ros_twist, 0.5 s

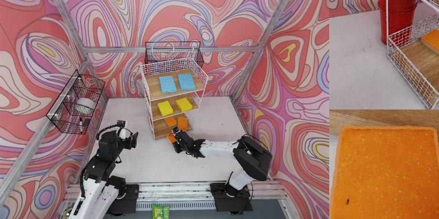R 270 -27 56, 56 31 -77, 49 -87 0, 57. L 238 245 253, 88 -21 -42, -24 -97 0, 90. Camera -132 57 884, 64 -1 -77, -1 -100 0

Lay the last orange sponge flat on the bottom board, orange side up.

right_twist: {linear: {x: 0.064, y: 0.089, z: -0.032}, angular: {x: 0.01, y: 0.00, z: 0.09}}
right_gripper: {position: 0.016}
left_twist: {linear: {x: 0.000, y: 0.000, z: 0.000}, angular: {x: 0.00, y: 0.00, z: 0.00}}
left_gripper: {position: 0.091}
